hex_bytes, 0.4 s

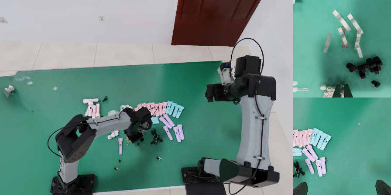R 300 585 375, -4 89 45, 100 2 5, 92. L -70 884 288, -2 100 -2, 56 -1 -83, 6. Camera 900, 0 85 52, 100 0 0

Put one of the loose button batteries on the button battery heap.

8008008008008008000007FA802802800800800F8D
